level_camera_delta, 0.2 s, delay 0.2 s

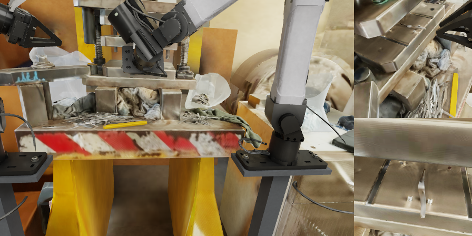R -99 105 651, -24 34 91, 96 -1 26, 20. L -289 41 560, 67 38 64, 63 16 -76, 29. Camera 274, 2 37 93, 100 -6 0

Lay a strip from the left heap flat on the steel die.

R510489482501494504501 L500500500500500500501
